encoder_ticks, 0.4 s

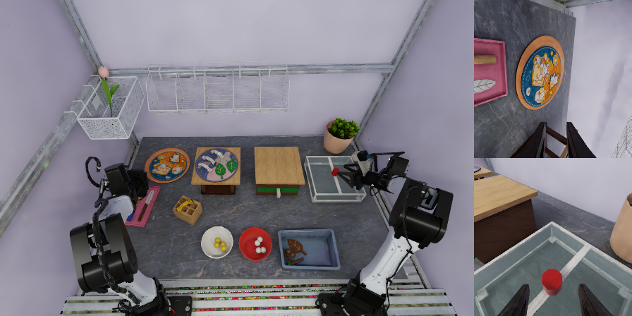R joints -29 116 72 -9 -63 -49, 460 -388 110, 67 64 -37, 69 -73 -2, 50. L joints 21 92 51 6 18 -79, 433 415 141, 84 0 -55, 55 1 84, 22. Camera -113 52 887, 64 0 -77, -2 -100 -1
1718,3364,2863,1947,1333,1489,50,2290,3090,2628,2113,2253,1151,22

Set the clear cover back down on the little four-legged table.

1731,3377,2851,1994,1342,1508,50,2290,3090,2628,2113,2253,1151,22
